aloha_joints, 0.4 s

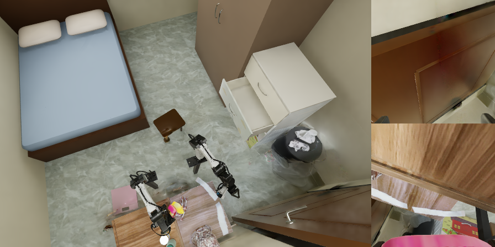R joints 13 101 98 -78 -17 85, 332 -117 277, 7 33 -94, -93 -31 -18, 85. L joints 17 71 51 -12 -3 99, 372 376 299, 80 30 -52, -55 0 -84, 77. Camera 319 6 1778, -37 14 -92, 35 94 0
[0.302, 1.245, 0.898, -0.201, -0.047, 1.736, 0.82, 0.235, 1.760, 1.705, -1.359, -0.305, 1.491, 0.90]

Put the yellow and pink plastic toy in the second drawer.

[-0.084, 1.107, 0.727, -0.038, -0.103, 1.800, 0.81, 0.307, 1.848, 1.714, -1.286, -0.357, 1.752, 0.47]
